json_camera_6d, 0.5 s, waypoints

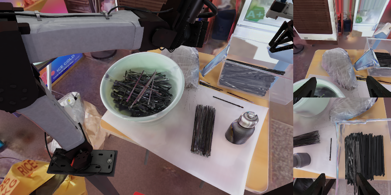R 420 -171 580, -51 46 73, 45 -58 68, 51. L 119 -210 540, 35 -41 84, 93 27 -26, 83. Camera 574, -3 -63 -78
{"right": {"position": [0.420, -0.171, 0.580], "rotation": [-0.731, -0.677, -0.090, 0.450, -0.577, 0.682], "gripper": 0.051}, "left": {"position": [0.119, -0.210, 0.540], "rotation": [0.122, -0.874, -0.470, 0.929, 0.267, -0.256], "gripper": 0.083}}

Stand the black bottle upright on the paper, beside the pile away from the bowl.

{"right": {"position": [0.420, -0.171, 0.580], "rotation": [-0.731, -0.676, -0.091, 0.449, -0.577, 0.682], "gripper": 0.050}, "left": {"position": [0.119, -0.211, 0.538], "rotation": [0.129, -0.873, -0.470, 0.924, 0.278, -0.264], "gripper": 0.084}}
